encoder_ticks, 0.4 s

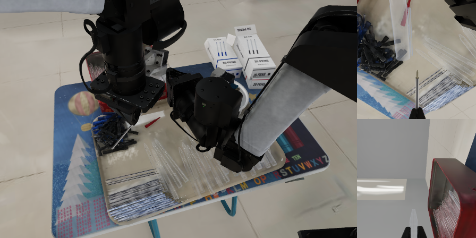R joints 52 122 42 78 31 89, 361 17 115, 93 36 -3, -2 -3 -100, 9. L joints -44 100 81 -72 0 -14, 225 93 127, -1 1 -100, -51 -86 -1, 2. Camera -72 42 491, 63 -7 -78, -7 -100 4
2645,3439,2525,2940,2402,3065,9,1551,3181,2970,1227,2050,1892,2

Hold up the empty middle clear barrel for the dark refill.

2645,3439,2525,2939,2402,3061,0,1564,3182,2971,1226,2050,1889,0
